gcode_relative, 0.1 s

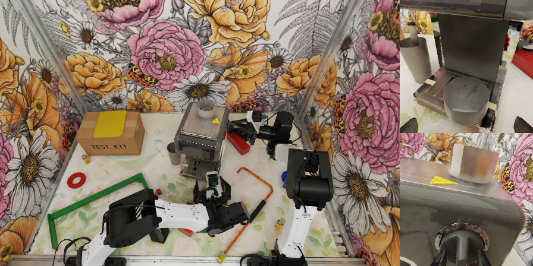R 452 -176 227, 26 97 -1, 95 -26 17, 30. L 276 -78 110, 97 16 -21, 16 -99 0, 90. Camera -124 -52 883, 64 1 -77, 1 -100 -1

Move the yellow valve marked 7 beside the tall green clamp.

T1 G91 G1 X-2.6 Y-6.1 Z-0.4 A0.0 B0.0 C0.0 S30.4
T2 G91 G1 X2.6 Y8.7 Z6.0 A-0.4 B0.2 C0.0 S85.8
